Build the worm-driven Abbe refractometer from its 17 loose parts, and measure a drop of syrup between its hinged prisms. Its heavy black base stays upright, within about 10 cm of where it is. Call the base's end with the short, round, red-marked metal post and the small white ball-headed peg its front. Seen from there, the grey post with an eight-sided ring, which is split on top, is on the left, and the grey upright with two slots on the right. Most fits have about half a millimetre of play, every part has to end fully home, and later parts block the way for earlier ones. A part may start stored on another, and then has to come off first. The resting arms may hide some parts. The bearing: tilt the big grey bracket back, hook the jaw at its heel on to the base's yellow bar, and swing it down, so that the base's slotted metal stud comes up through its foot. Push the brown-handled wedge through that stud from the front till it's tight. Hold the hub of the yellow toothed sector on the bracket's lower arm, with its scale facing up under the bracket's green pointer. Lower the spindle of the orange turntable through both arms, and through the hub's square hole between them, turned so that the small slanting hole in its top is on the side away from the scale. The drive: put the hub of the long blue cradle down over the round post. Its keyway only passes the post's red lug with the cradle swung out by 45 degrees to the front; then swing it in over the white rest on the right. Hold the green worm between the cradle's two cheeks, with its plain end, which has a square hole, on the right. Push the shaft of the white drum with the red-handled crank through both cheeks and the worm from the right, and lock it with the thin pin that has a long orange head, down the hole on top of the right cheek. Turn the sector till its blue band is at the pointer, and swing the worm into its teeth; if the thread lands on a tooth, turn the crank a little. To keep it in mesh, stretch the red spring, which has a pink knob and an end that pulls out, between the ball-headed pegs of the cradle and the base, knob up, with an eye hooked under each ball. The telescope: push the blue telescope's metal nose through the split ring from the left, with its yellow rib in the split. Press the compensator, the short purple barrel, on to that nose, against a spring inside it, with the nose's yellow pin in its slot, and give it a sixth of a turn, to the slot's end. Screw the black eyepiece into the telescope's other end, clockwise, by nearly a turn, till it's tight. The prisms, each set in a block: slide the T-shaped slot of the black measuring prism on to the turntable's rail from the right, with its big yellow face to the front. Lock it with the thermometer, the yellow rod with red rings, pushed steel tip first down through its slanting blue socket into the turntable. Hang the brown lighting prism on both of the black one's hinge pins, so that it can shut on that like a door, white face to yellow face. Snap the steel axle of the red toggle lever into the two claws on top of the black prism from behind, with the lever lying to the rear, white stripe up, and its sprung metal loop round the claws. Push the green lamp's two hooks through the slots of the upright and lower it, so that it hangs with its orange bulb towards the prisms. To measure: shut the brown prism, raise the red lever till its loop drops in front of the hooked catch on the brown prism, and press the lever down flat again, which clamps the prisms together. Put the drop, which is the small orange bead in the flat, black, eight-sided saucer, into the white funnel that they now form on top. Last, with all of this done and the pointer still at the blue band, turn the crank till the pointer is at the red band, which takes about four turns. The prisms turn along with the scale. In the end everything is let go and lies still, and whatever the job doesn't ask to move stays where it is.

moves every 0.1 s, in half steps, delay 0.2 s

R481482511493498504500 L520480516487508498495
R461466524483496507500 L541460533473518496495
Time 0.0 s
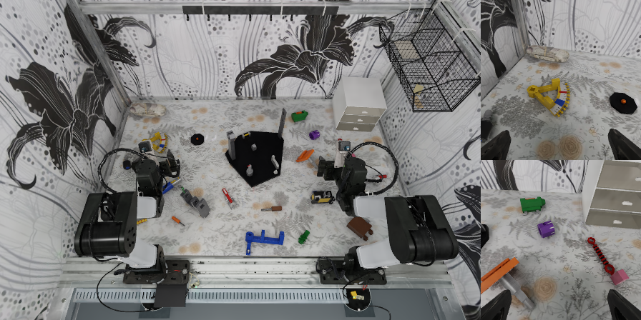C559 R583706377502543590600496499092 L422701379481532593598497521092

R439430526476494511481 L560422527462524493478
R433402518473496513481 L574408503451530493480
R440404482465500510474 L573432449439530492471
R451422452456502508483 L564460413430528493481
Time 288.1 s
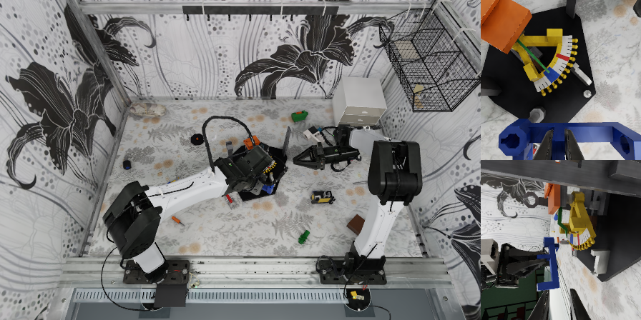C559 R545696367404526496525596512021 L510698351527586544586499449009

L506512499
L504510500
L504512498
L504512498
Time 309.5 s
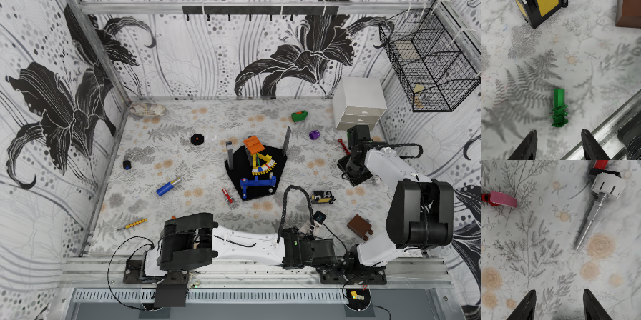C559 R601712360528593522538510408046 L548713304534584543578500437041

R608488503543560454500 L492536498494500506500
R593498504536546462500 L492536498494500506500
R572504506528530471500 L492536498494500506500
R558512507522522477500 L492536498494500506500
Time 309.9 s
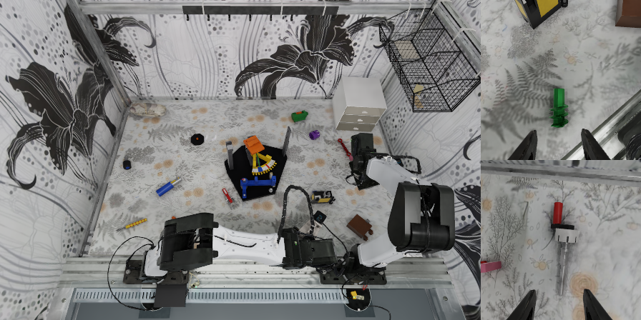C559 R614713359550583525515520403046 L548713304534584543578500437041

R547510506516516482500 L492532498494500506500
R541508505512512484500 L495520498
R534498504510510485500 L499506498
R528494501508510485500
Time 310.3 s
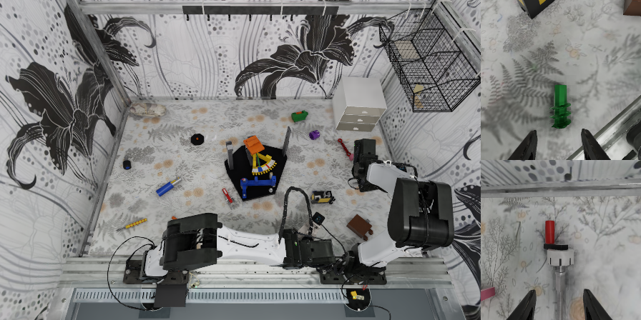C559 R619717359554580526510525404046 L547717304532586541577501437041

R524492498506508485500
R525492496506508485500
R524492494504508486500
R523492492504508486500
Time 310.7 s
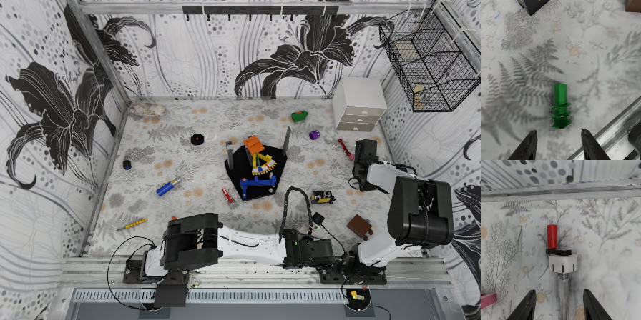C559 R619718360555579528510527404046 L548717304532586540577501437041

R524490494504508486500
R524490494502508487500
R524488494502508487500
R524488494502508487500
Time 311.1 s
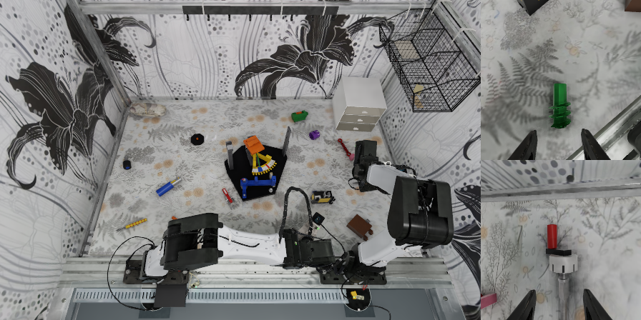C559 R619718360555579528510527404047 L548717304532586540577501437041

R523490492502508487500
R524488494502508487500
R524488494502508487500
R524488494502508487500
R524488494502508487500
R522488495502508487500
R519490494502508487500
R514492497503506489500
R511494496502506492500
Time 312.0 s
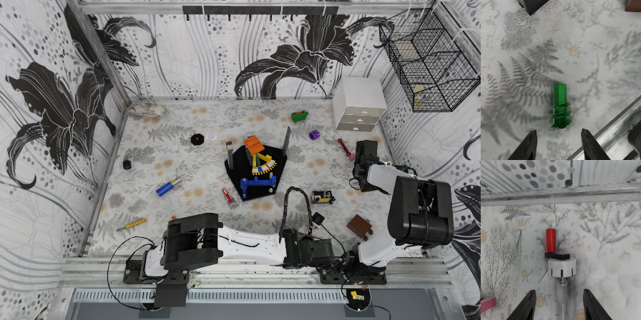C559 R621717360557578527509527404047 L548717304532586540577501437041

R510496497502504495500
R509496495502504495500
R507496496502504495500
R507496496502504495500
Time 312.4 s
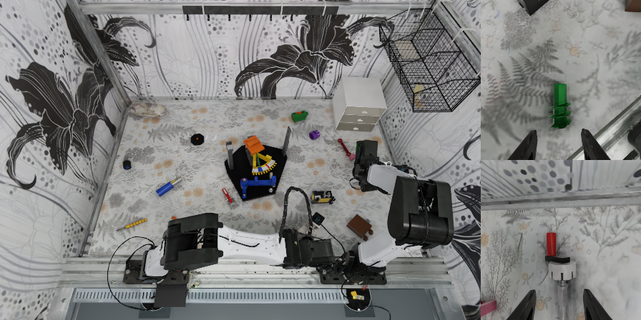C559 R621717360558577527509527404047 L547717304532586540577501437041

R507496496502504495500
R509496495502504495500
R509496495502504495500
R507498496502504495500
R505498497
R505498497
R505498497
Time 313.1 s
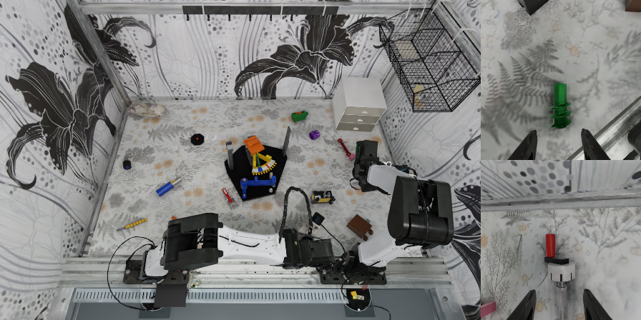C559 R622717360559576527509527404047 L547717304532586540577501437041

R505498497
R505498497
R505498497
R505498497
R505498497
R504500498
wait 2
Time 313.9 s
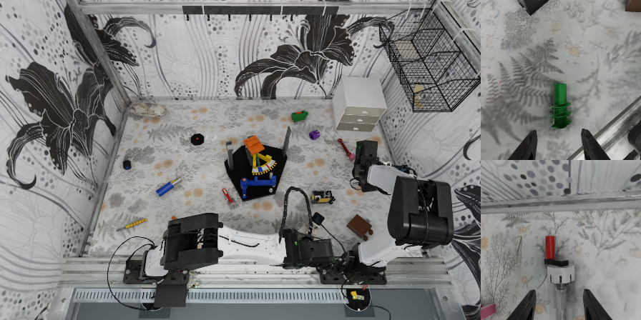C559 R622717359560575526509527404047 L547717304532586540577501437041

hold
hold
L499502503490502490500
L498502505478502480500
L497498506469502472500
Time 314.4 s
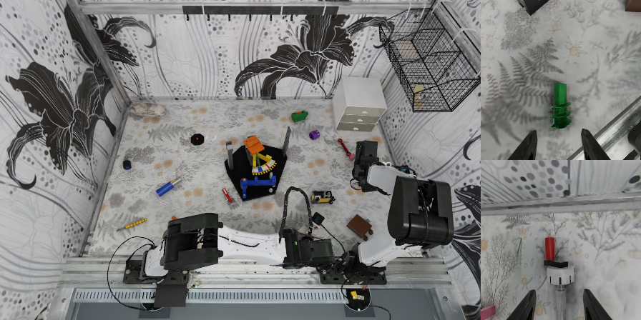C559 R622717359561575527508527404047 L547718304532586539577500437041

L512482505465504460500
L525474496463506454500
L529474491463508452500
L533474489473508462500
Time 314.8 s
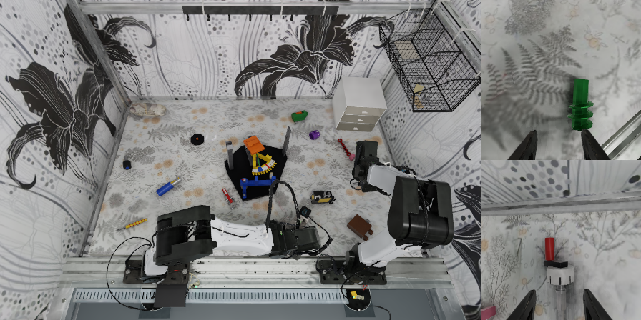C559 R622717359561575527508527404047 L542721307541588526578482440041

L534472486483508473500
L534470486492508481500
L525472487497506486500
L518476490499504489500
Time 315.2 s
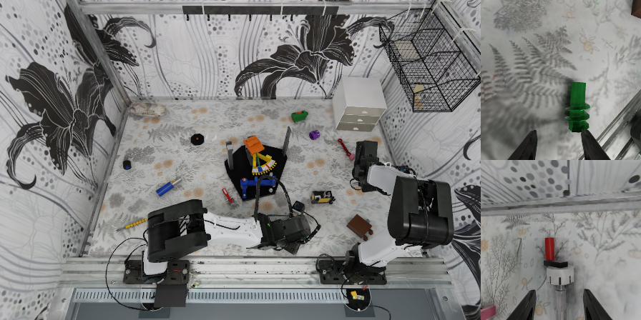C559 R622717359561575527508527404047 L544721307551585516574467442041

L517478493500504491500
L514478492500504491500
L514478492499504494500
L512480493501504493500
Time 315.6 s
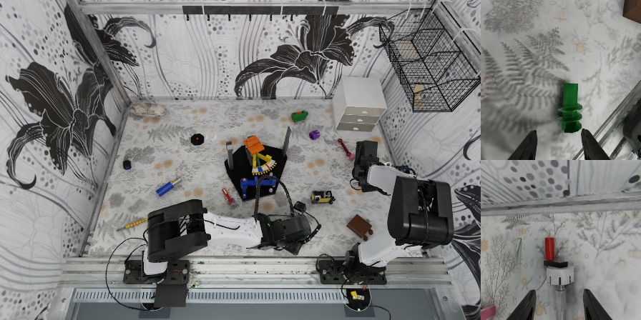C559 R622717359561575526508527404047 L545721306552584515574465442041

L512480493501504493500
L512480493501504493500
L513480495501504493500
L513480495501504493500
L512480493501504493500
L512480493501504493500
L513480495501504493500
L513478495501504493500
L513480495501504493500
L513480495501504493500
L513480495501504493500
L513480495501504493500
L513480495501504493500
L511480496501502493500
L511482496502502495500
L507488496
L505492497
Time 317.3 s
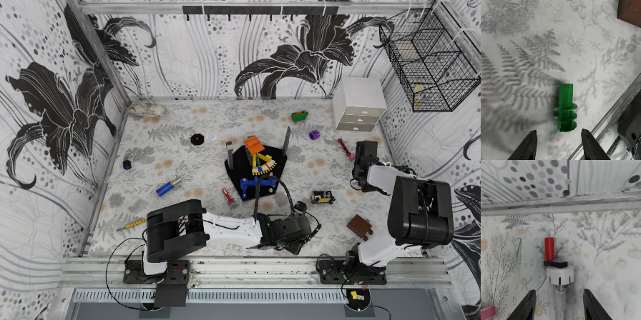C559 R622717359561575526508527404047 L546719306554583515573463442041

L506494499
L506494499
L506494499
L504494500
L506494499
L504494500
L504494500
L504494500
L504494500
L504494500
L504494500
L504494500
L504494500
L504494500
L504494500
L504494500
L503494501
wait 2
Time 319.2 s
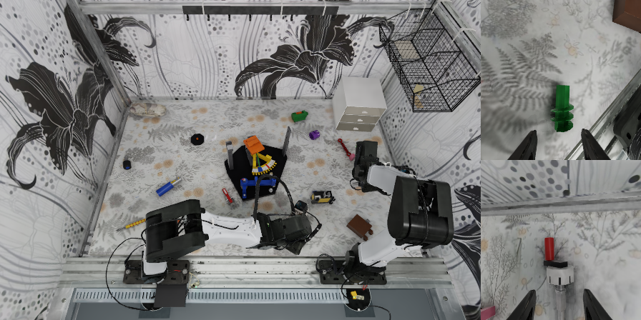C559 R622717359561575526508527404047 L546719306554583515572463442041

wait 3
L507512501500502500500
L513520500502504499500
L515524499
L514534501
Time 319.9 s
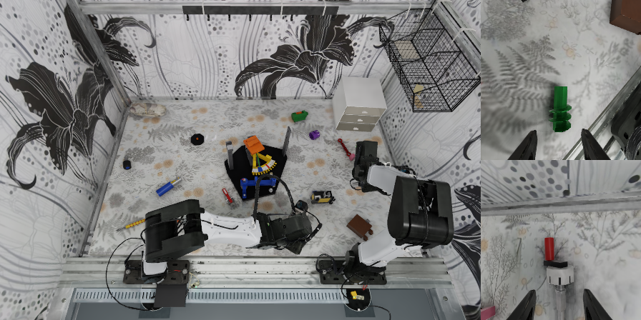C559 R622717359561575526508527404047 L547718306556582515571462441041

L510542501
L509546504
L504538503
L506536503
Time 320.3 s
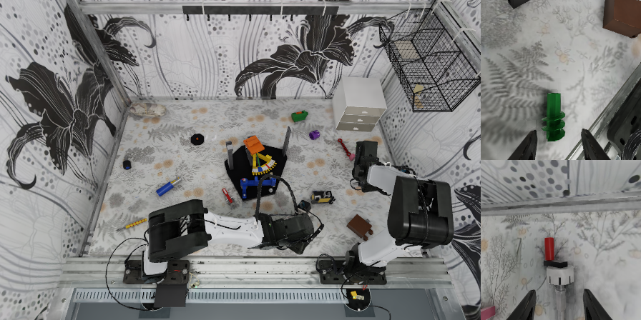C559 R622717359561575526508527404047 L549719307557581515570462440041

L505538504
L505538504
L499538503
L497532504
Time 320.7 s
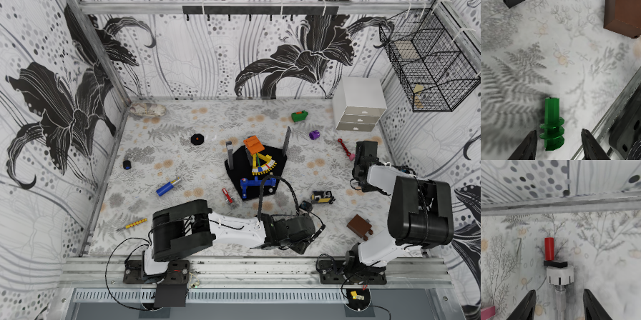C559 R622717359561575526508527404047 L551720307557580515570462440041

L499528503
L496530502
L496530500
L496532500
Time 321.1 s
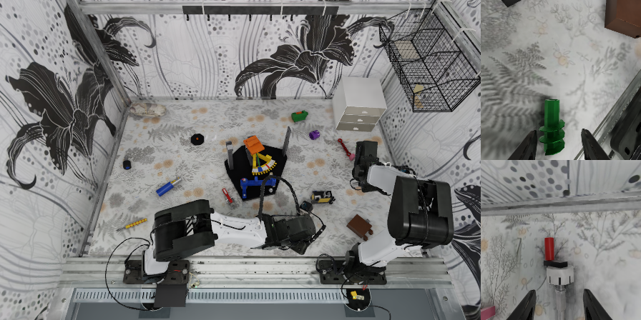C559 R622717359561575526508527404047 L551720307558580515570461440041

L494532501498500505500
L494532501498500505500
L494532501498500505500
L494534501497500506500
L492534502498500508500
L491532500498500508500
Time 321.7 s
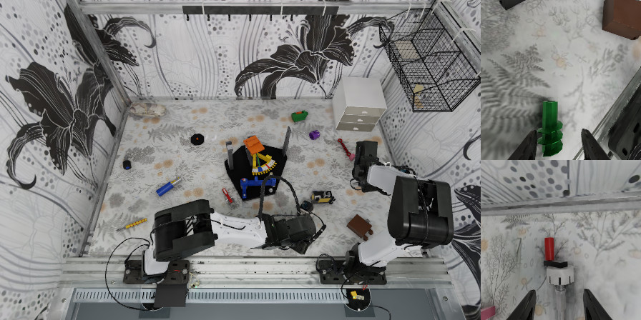C559 R622717359561575526508527404047 L552721307558580515569461439041

L494524497
L495522498
L493522499
L493522499
L493522499
L493522499
L493522499
L495520498
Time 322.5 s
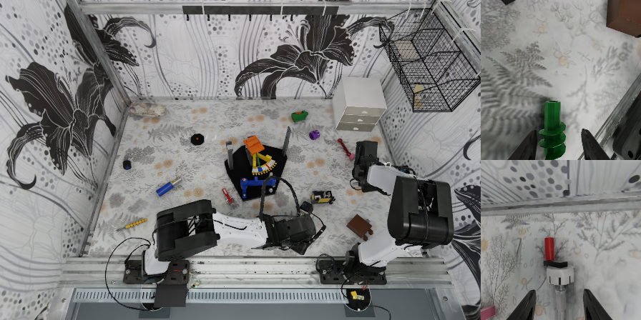C559 R622717359561575526508527404047 L551722307557581515570462439041

L495514498
L497506499
L497504499
L497504499
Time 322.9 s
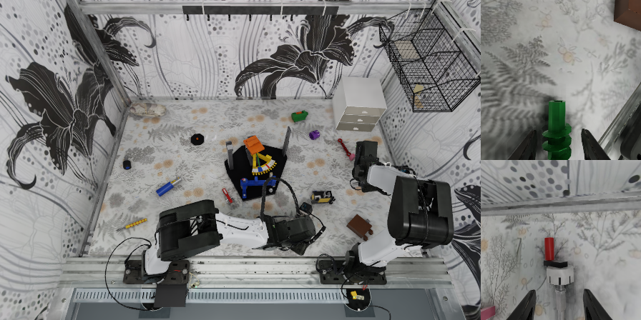C559 R622717359561575526508527404047 L551724307556582515571463440041

L499504498
L497504499
L497504499
L497504499
L497504499
L497504499
L497504499
L497504499500500500460
L497504499500500500460
L497502499500500500474
L497502499500500500474
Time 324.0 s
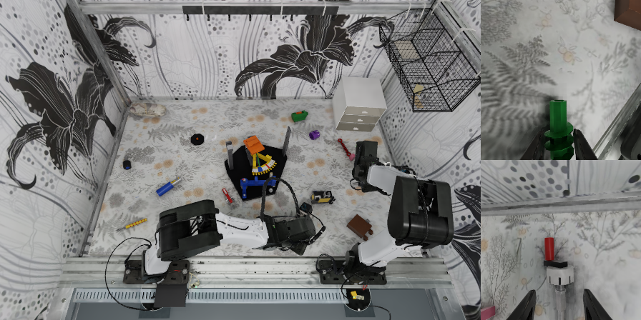C559 R622717359561575526508527404047 L551724307556582515570463440026

L497502499500500500474
hold
hold
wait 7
L497502499
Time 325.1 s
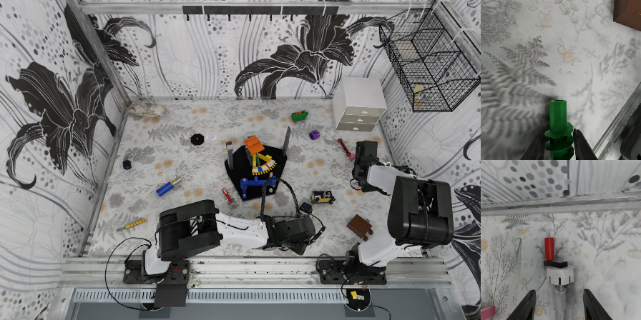C559 R622717359561575526508527404047 L551724307556581515570462440026

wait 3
R508508502497496499500 L497502499
R515516506496494497500
R518522508494492497500
R516522509496494497500
R511518512499494498500
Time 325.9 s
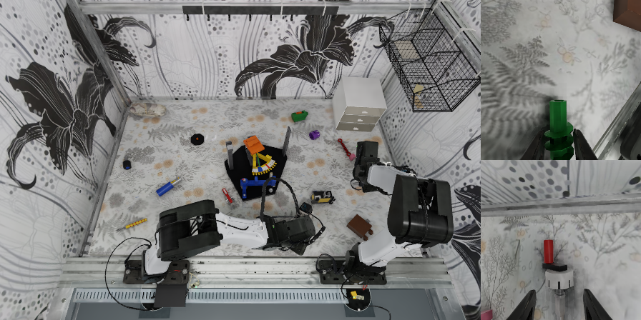C559 R624719359561575525509525404047 L551724307556581515570462440026

R509514513
R508510511
R508512511
R508512511
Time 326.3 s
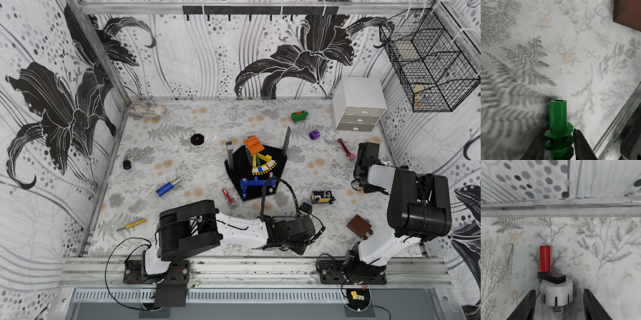C559 R626721360562574525510524403047 L551724307556581515570462440026

R505514509
R502510508
R498506508502496504500
R497504506502496504500
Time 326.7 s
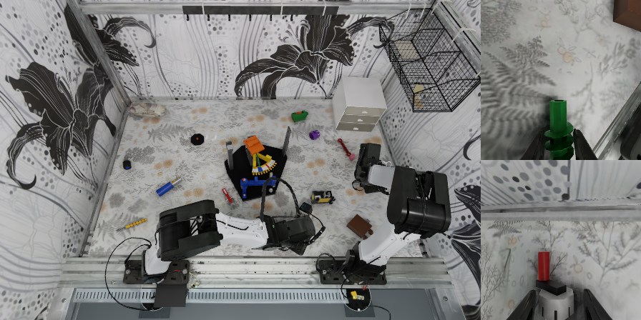C559 R628722361563574525510524403047 L551724307556581515570462440026

R497504506500496504500
R497504506500496504500
R495504507500496504500
R495504507502496504500
R495504507
R495504507
R495504507
R494504506
R496504505
